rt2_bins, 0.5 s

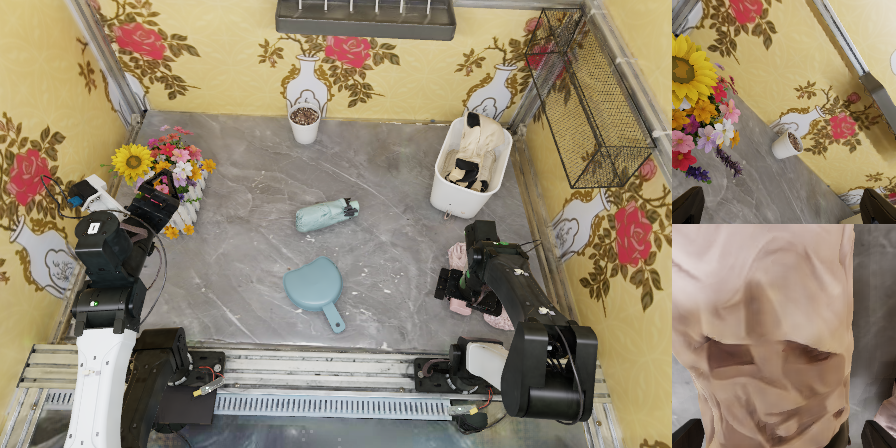R 157 -317 38, 4 -4 -100, -30 -95 3, 90. L 252 312 303, 99 0 -14, 11 -64 76, 91. Camera -191 -14 927, 52 -1 -85, 2 -100 3

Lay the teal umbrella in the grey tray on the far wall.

0 164 149 178 138 126 72 46 128 128 128 128 128 128 0
